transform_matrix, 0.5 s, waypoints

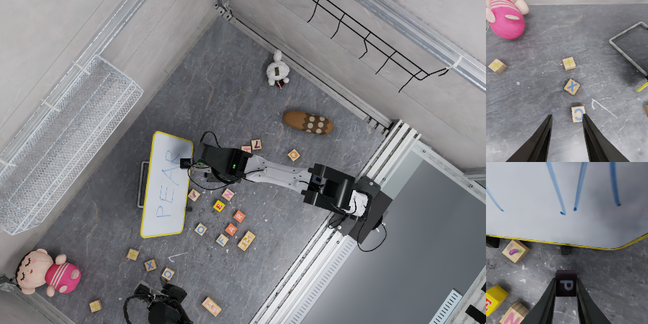R 457 -112 46, 38 29 -88, 60 -80 -1, 28. L 349 261 81, 65 0 -76, 0 -100 0, 45. Camera 321 -123 1210, 5 -6 -100, -80 -60 0
right matrix: 0.702 0.602 0.381 0.457 0.525 -0.799 0.294 -0.112 0.481 -0.007 -0.877 0.046; gripper: 0.028
left matrix: 0.756 -0.004 0.655 0.349 -0.003 -1.000 -0.003 0.261 0.655 0.000 -0.756 0.081; gripper: 0.045

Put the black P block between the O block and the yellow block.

right matrix: 0.213 0.972 0.103 0.377 0.850 -0.236 0.471 -0.023 0.482 -0.012 -0.876 0.055; gripper: 0.024
left gripper: 0.044
